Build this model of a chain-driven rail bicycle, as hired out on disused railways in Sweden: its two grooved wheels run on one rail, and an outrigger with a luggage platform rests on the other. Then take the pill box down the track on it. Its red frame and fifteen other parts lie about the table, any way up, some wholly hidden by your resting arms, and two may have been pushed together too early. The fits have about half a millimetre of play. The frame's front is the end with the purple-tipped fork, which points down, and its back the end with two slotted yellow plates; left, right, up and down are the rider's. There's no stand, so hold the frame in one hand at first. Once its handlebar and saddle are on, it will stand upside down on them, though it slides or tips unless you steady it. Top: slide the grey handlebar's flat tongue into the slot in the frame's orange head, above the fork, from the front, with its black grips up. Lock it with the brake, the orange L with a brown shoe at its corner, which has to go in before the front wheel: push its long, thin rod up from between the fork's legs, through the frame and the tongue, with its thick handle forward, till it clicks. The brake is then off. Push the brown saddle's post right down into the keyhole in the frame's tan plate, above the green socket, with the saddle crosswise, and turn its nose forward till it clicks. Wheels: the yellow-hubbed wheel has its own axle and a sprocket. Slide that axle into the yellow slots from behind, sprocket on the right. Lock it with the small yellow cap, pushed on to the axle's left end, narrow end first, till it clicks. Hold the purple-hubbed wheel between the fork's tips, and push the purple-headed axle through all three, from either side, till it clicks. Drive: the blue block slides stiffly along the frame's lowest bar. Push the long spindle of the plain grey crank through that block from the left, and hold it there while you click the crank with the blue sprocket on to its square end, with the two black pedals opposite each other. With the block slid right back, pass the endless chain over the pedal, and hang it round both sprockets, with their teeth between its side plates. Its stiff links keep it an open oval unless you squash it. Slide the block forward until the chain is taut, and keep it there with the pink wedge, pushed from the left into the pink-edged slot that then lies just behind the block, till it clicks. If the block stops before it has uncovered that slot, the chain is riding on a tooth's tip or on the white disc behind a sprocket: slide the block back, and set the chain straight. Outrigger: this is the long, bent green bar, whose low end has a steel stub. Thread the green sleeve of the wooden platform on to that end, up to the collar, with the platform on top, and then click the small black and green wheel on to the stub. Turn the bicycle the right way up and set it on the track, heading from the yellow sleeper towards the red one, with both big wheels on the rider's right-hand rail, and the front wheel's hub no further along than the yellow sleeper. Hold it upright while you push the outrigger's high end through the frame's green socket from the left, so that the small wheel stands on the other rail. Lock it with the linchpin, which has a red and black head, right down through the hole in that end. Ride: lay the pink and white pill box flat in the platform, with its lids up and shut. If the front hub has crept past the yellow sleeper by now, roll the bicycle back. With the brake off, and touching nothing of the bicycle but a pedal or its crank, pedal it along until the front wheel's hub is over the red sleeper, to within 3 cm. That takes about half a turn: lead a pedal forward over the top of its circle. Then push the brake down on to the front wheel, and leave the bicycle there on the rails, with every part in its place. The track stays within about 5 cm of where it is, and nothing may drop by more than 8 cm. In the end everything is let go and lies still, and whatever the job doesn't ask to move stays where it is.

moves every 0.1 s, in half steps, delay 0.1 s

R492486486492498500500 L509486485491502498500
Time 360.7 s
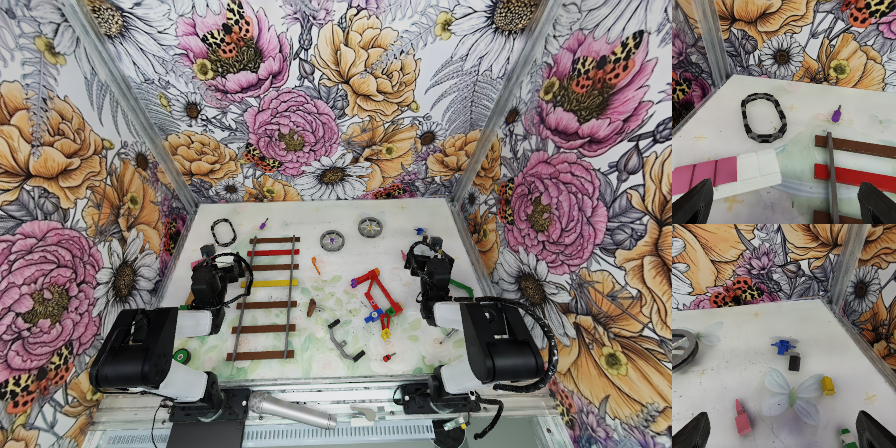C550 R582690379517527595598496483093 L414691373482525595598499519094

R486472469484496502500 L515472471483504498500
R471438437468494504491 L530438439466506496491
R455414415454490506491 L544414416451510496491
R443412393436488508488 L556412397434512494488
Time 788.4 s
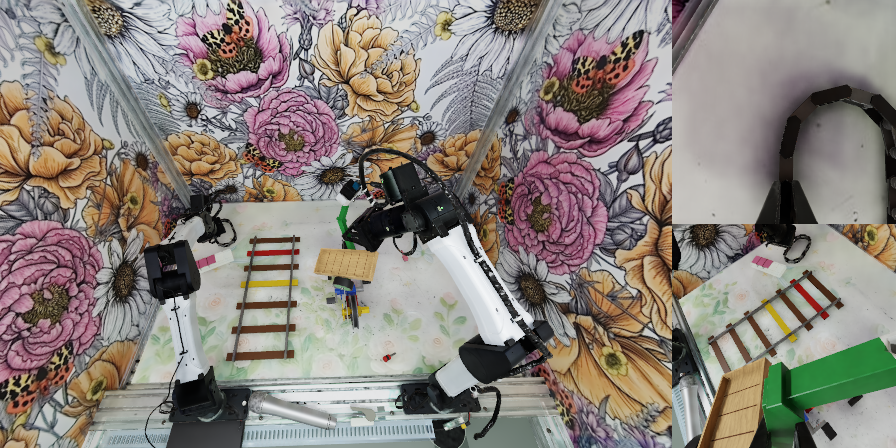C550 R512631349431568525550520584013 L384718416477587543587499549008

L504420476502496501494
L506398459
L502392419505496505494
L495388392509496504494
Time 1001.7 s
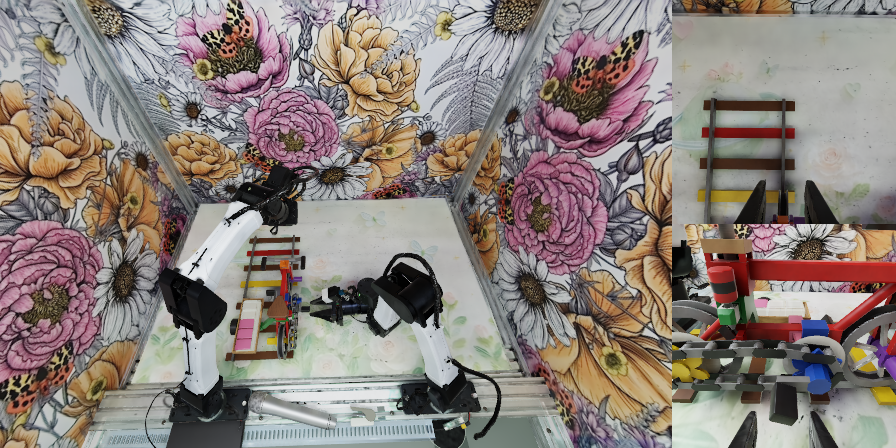C550 R486706334401510495494498600031 L467663389498585552600501502025

R479502506496506499495
R489496513496504499495
R493492520
R494484533
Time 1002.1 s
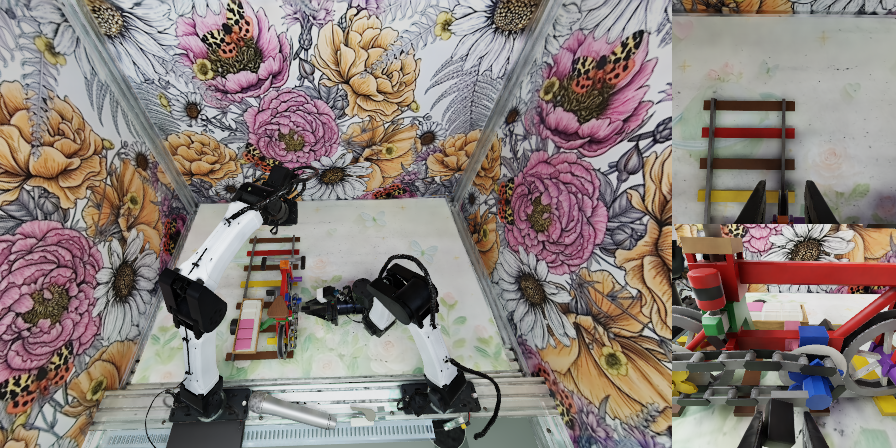C550 R483706334401510496496498600024 L467663389498585552600501502025

R494478539
R496472549
R498468554
R500466554
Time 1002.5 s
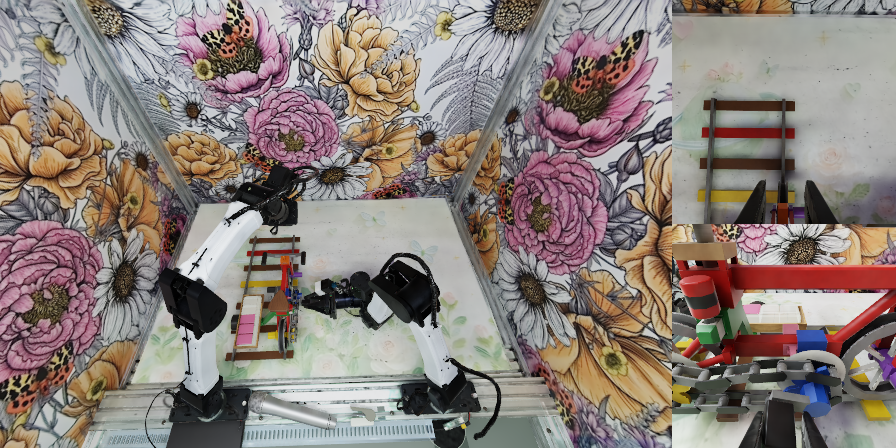C550 R482705340401510496496500600023 L467663389498585552600501502025

R499466550
R498466548
R498468546
R498470548
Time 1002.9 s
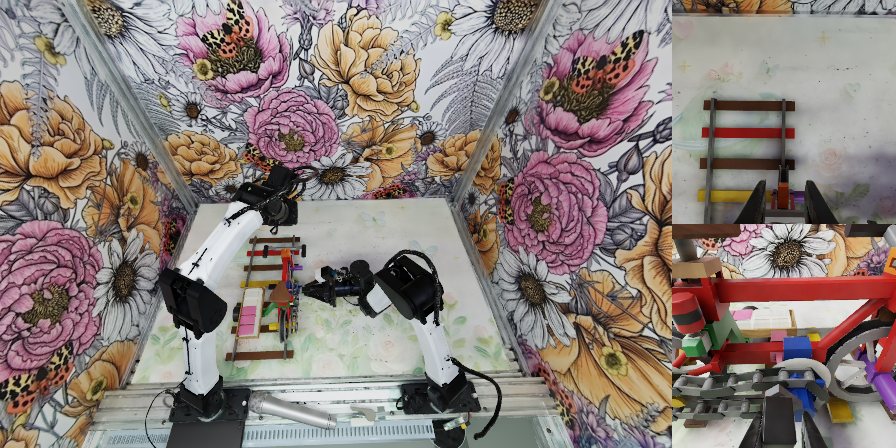C550 R482702349401510497497501600023 L467663389498585552600501502025

R498474548
R498482548
R498490546
R498504546
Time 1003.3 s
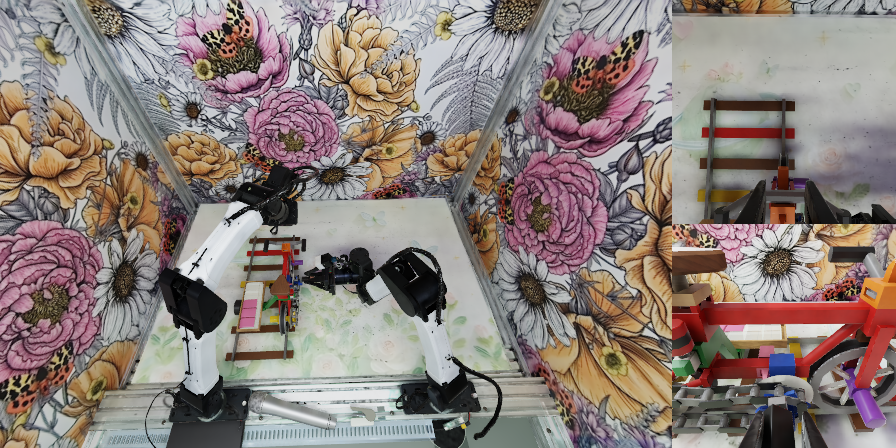C550 R481698358400509498498499600023 L467663389498585552600501502025

R499512544
R499514546
R499514546
R498516546
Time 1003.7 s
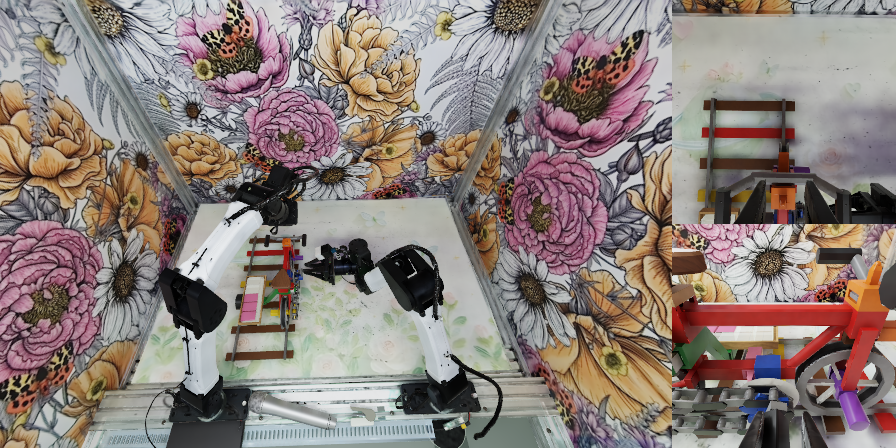C550 R481698366400509497497499600023 L467663389498585552600501502025

R498518546
R499522544497498497500
R499524544
R498526542
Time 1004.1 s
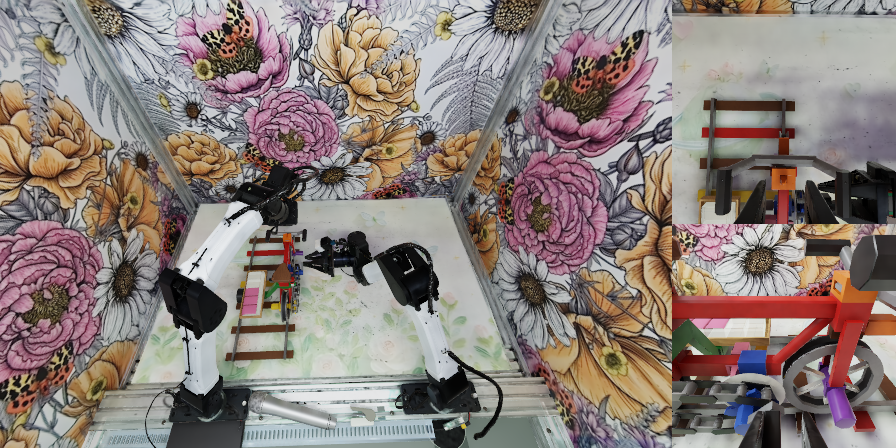C550 R480700374400509498497499600023 L467663389498585552600501502025

R500524539
R501520527
R501518520
R500516516
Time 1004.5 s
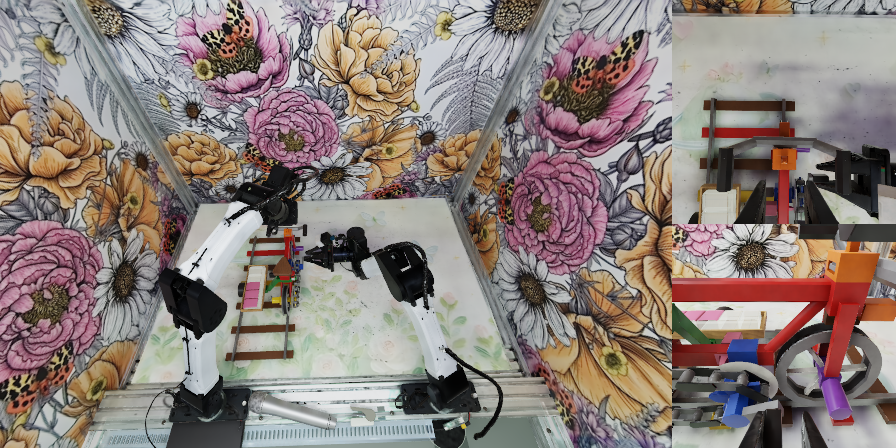C550 R480703380400509498498499600023 L467663389498585552600501502025

R499516519
R501516518
R500514515
R502512514
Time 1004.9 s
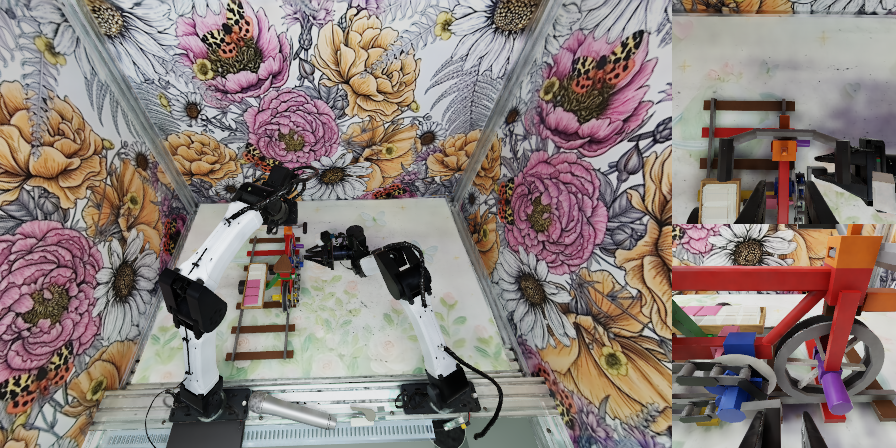C550 R479705383400510497497499600023 L467663389498585552600501502025

R502512514
R502512514
R503510510
R502508506
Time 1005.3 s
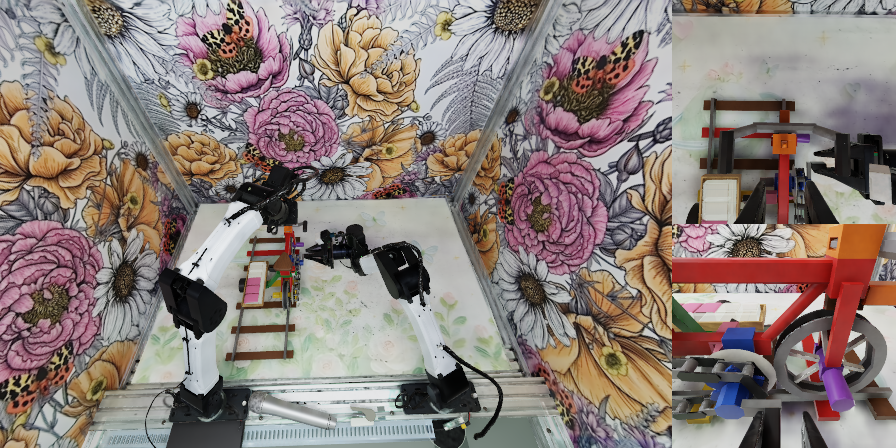C550 R479706385401510497497499600023 L467663389498585552600501502025

R502504501
R501504502
R501504502
R501504502
